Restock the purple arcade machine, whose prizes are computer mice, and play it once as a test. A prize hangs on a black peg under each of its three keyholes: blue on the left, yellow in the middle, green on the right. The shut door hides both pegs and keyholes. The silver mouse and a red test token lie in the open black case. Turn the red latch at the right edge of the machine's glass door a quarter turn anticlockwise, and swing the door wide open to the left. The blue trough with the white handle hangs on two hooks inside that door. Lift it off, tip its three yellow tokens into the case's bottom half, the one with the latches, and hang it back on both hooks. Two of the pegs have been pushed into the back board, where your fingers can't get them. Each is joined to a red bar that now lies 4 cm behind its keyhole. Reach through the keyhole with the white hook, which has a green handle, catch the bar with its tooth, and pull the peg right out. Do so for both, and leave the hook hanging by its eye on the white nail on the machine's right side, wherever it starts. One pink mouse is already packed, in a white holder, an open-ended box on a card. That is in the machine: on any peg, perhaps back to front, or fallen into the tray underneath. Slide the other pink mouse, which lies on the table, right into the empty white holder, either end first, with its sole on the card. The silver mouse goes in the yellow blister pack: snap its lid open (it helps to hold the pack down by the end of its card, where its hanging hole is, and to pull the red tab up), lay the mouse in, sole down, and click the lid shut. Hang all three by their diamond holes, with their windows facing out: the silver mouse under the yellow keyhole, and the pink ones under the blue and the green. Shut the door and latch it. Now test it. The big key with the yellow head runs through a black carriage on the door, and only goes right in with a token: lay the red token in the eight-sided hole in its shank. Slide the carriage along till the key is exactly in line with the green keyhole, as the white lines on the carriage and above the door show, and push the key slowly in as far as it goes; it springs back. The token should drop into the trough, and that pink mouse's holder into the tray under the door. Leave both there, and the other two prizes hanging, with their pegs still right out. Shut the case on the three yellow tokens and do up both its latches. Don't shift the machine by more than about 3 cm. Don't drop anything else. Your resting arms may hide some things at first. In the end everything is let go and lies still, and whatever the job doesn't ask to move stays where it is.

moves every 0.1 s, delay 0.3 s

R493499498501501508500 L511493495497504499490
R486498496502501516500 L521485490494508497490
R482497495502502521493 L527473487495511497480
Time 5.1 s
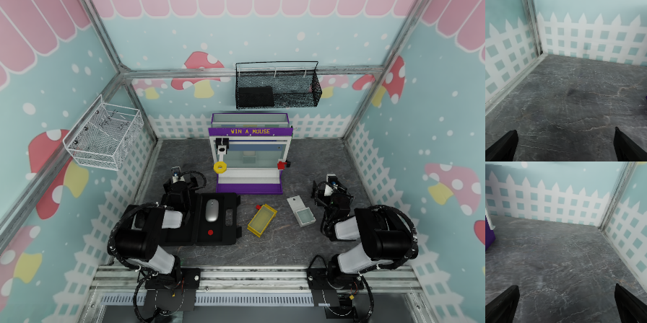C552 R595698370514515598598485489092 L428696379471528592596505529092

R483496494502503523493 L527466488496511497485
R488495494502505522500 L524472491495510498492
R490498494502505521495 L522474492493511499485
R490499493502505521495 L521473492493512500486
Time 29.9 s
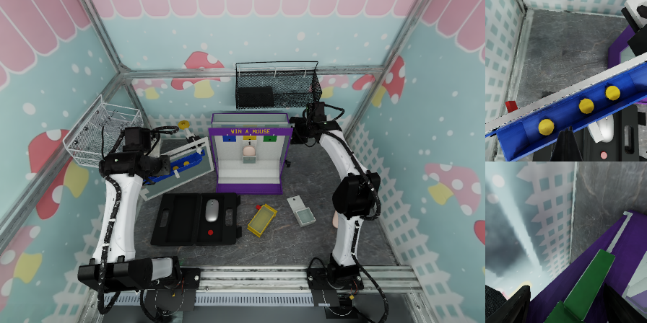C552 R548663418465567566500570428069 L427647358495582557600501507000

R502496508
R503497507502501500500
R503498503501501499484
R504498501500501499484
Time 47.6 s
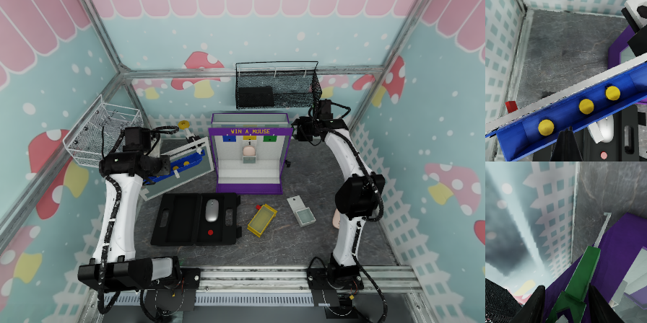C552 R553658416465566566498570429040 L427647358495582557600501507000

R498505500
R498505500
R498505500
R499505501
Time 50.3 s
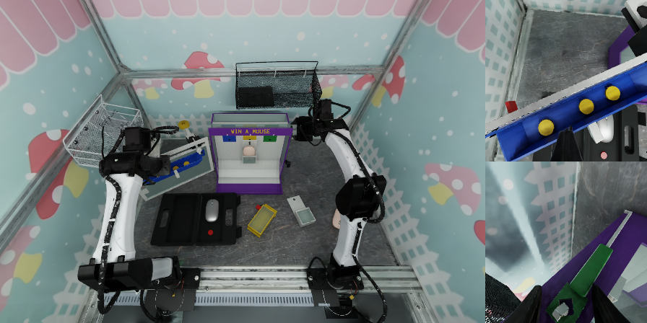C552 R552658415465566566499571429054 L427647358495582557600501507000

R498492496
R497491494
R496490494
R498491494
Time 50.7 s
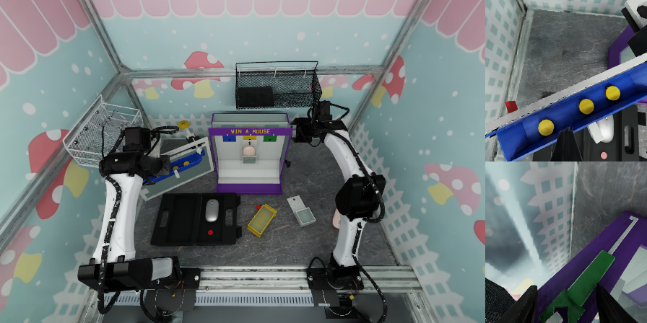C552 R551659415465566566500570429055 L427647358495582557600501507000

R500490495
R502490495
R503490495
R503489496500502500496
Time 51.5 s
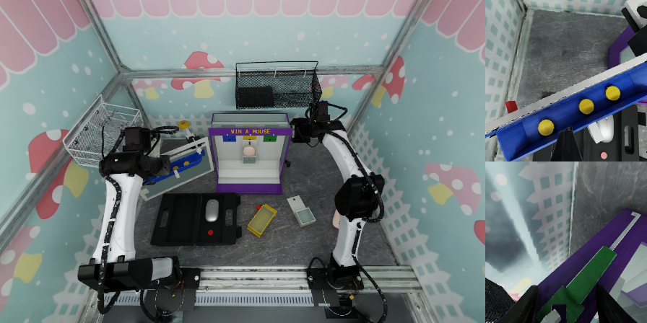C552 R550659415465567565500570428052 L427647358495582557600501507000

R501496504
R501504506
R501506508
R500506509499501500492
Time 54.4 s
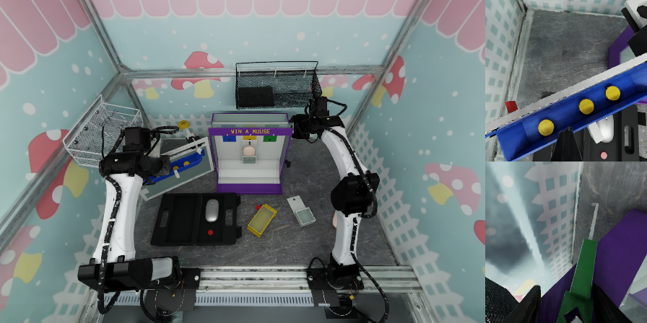C552 R550657418465567566499570429045 L427647358495582557600501507000

R503496499
R503496499
R503497499
R503497499
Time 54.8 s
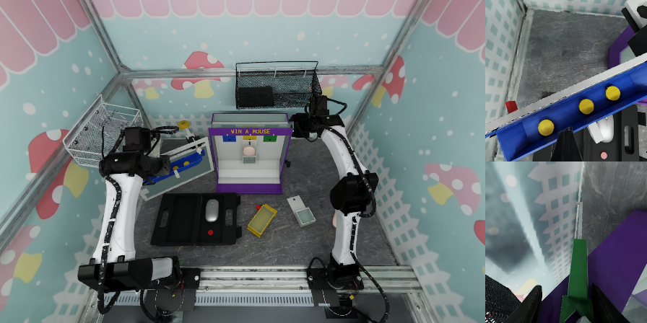C552 R549656419465566566499571429046 L427647358495582557600501507000

R502497498
R502496499
R501497499
R501496499
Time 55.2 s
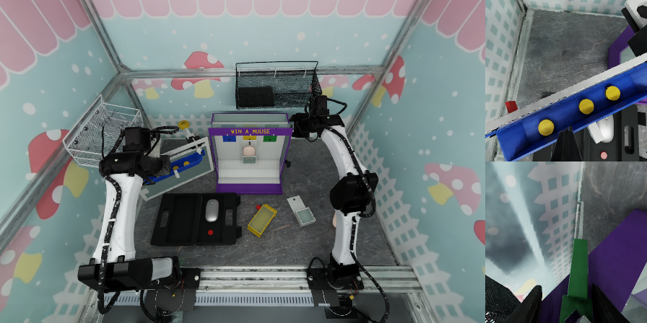C552 R549656419465567566499570429046 L427647358495582557600501507000

R500497500
R501496500
R501497500
R500497500
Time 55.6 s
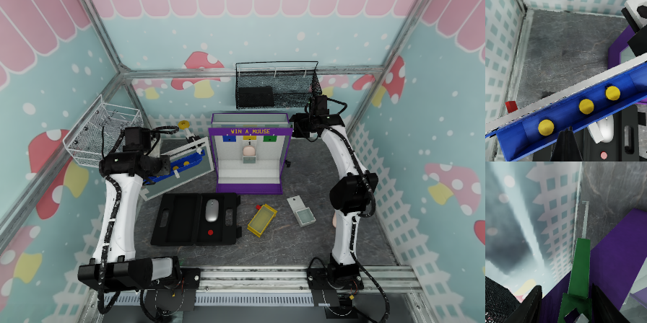C552 R550656419466567566499570428046 L427647358495582557600501507000

R500497500
R500497500
R501497500
R500497500
R500497500
R500497500
R500497500
R500497500
R500497500
R501497500
R501497500
R500497500
R500497500
R500497500
R501497500
R500497500501500500495
R500498500501500500495
R500498499502500500492
R499498499502500501494
R499498498502499501492
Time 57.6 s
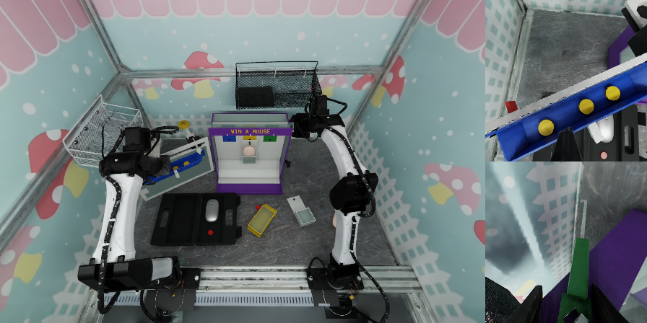C552 R550657419466567566499570428042 L427647358495582557600501507000

R499499498501499501494
R499499498501500501492
R498499498501499501494
R498498499
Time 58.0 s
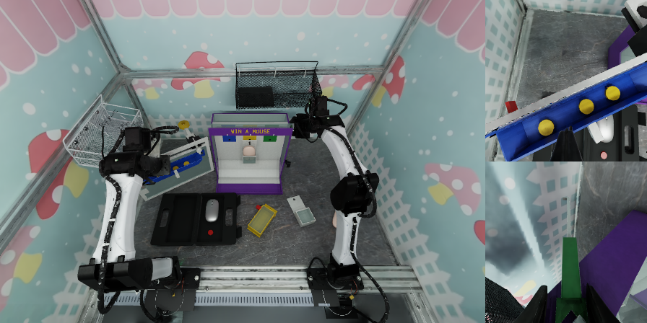C552 R550657418466567566499570428033 L427647358495582557600501507000

R499497500
R498496498
R498495496
R498495494
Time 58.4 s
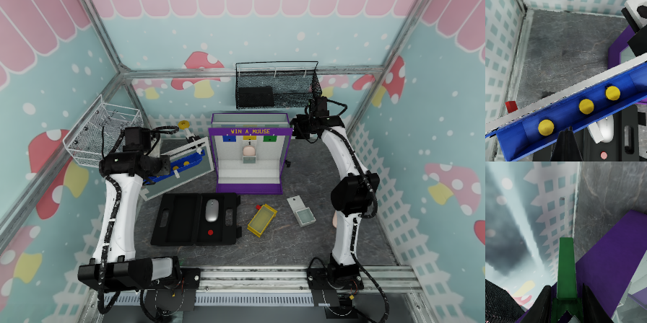C552 R550658418466568566499570428028 L427647358495582557600501507000

R498494493
R498494492
R498495492
R498495491
R498495490
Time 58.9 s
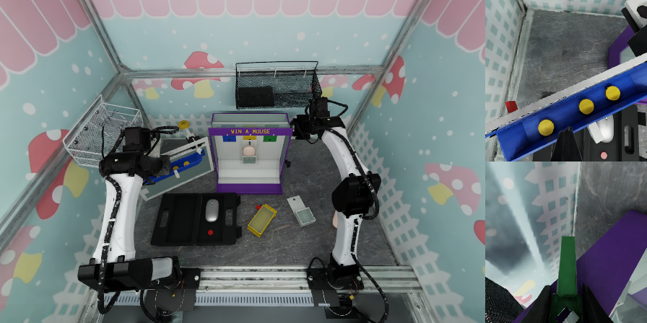C552 R550657417467567566499570429027 L427647358495582557600501507000

R498496492
R498498493
R497499495
R497500495
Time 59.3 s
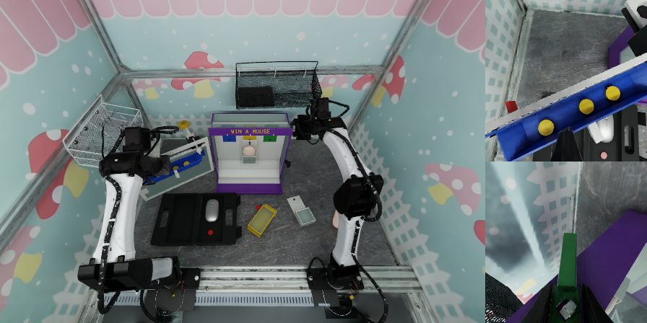C552 R551656416467566567499571430027 L427647358495582557600501507000

R497500495
R497500495
R497500495
R497500496
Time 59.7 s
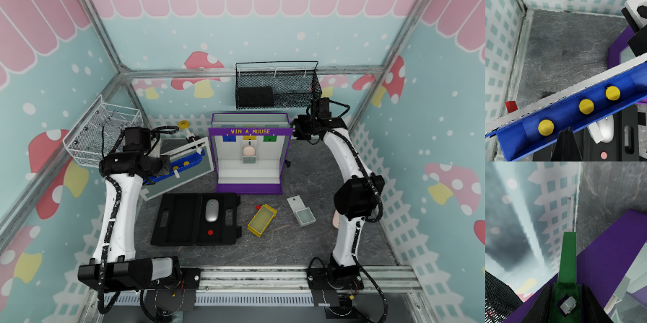C552 R551656416467566567499571430027 L427647358495582557600501507000

R497502497
R497502498
R498502498
R498502498
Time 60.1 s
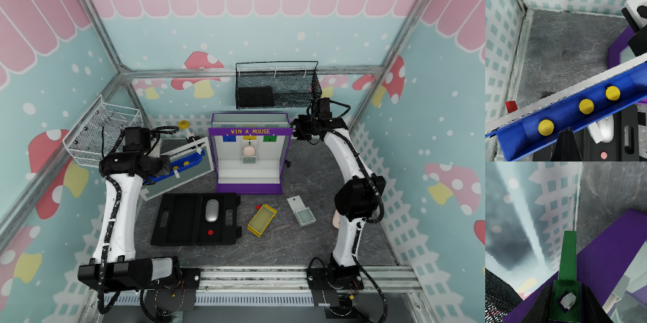C552 R551655415467566568498571430027 L427647358495582557600501507000

R498502498
R498502498
R498502498
R498502498
R498502498
R499502499
R499502499
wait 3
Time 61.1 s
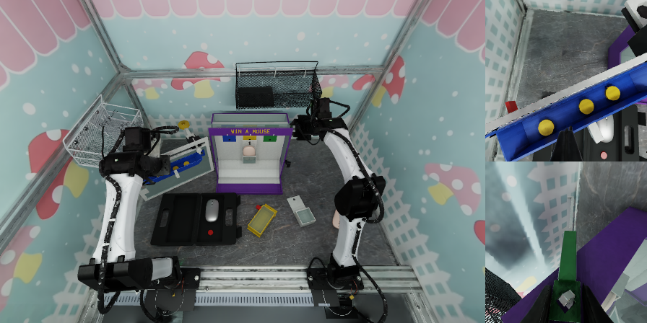C552 R550655414466566567499571430027 L427647358495582557600501507000

R501502500
R501502500
hold
hold
R501502501
R501502501
R501502501
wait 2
R501502501500501499486
R501501501500501499486
R501501501500501499487
R500501501500500500488
R500501501500500500488
hold
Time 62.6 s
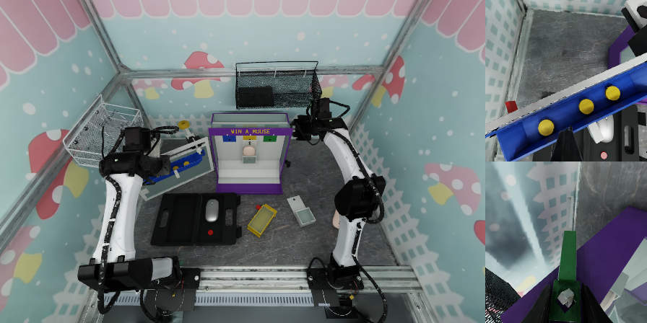C552 R550655414466566567499571430026 L427647358495582557600501507000

hold
R500502500502497498490
R500502499504493496490
R500502499503493496490
R501497500504494497490
R504497499504494495490
R508497499505493492490
R508497499505494491490
R510497499505494490490
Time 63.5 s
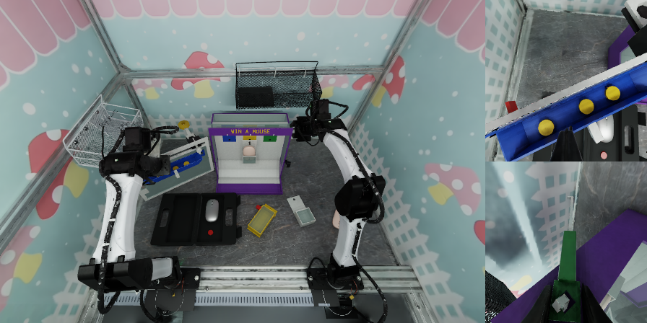C552 R550657414465566567504572431026 L427647358495582557600501507000

R511497499505494490490
R514496499505495490490
R515496499504496490490
R515496499503498493490
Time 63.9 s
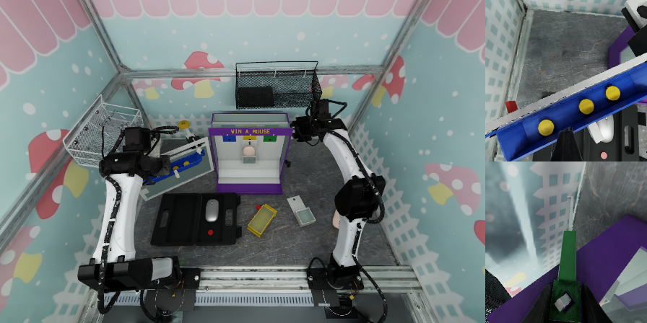C552 R550657414465566567514574434026 L427647358495582557600501507000

R513496499502499495490
R512496499502500496490
R510496499501500497490
R510497498501500497490
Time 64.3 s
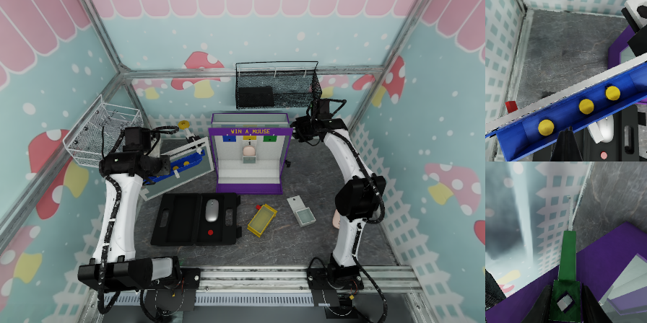C552 R551657414466566567520575437026 L427647358495582557600501507000

R510496498501500497490
R509497499
R505497499
R501498500
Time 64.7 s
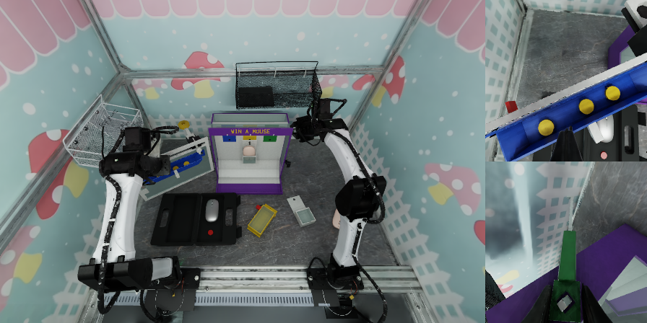C552 R553657414467566567521575437026 L427647358495582557600501507000

R499498500
R499498500
R499498500
R499498500
